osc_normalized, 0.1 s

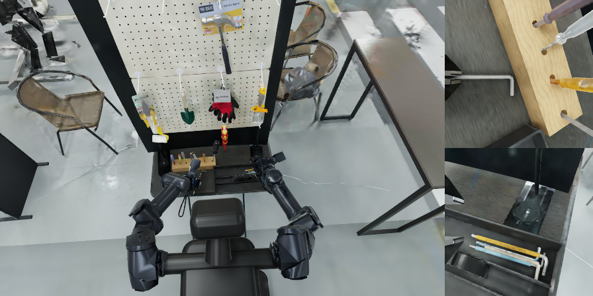R 573 -211 136, 49 15 -86, -81 -28 -51, 37. L 545 119 22, 45 -15 -88, -34 -94 -1, 4. Camera -159 -25 1448, 55 -1 -84, -6 -100 -3

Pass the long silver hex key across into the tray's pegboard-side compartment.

[-0.016, 0.061, 0.032, -0.006, -0.024, 0.042, 0.28, -0.003, -0.002, 0.013, -0.004, 0.001, 0.003, 1.00]
